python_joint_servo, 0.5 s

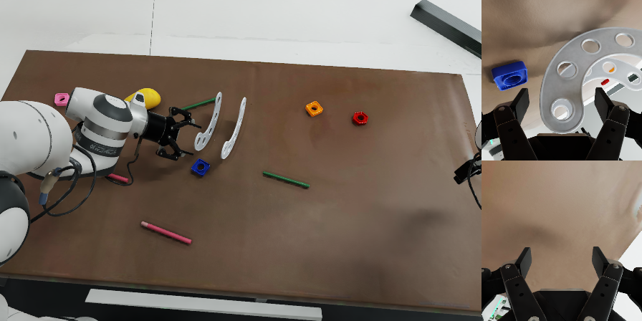R joints 4 -15 -24 -136 -7 122 -39, 436 -565 158, 0 0 -100, 42 -91 0, 76. L joints -17 11 2 -128 -76 131 -17, 545 151 75, 13 -77 -62, 85 -24 47, 78. Camera 14 -5 929, 48 2 -87, 6 -100 1
right.servo_j([0.071, -0.257, -0.413, -2.368, -0.123, 2.135, -0.682])
right.gripper.move(0.076)
left.servo_j([-0.305, 0.199, 0.039, -2.238, -1.327, 2.282, -0.302])
left.gripper.move(0.078)

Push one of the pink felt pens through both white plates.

right.gripper.move(0.077)
left.servo_j([-0.277, 0.078, 0.082, -2.341, -1.170, 2.272, -0.399])
left.gripper.move(0.077)
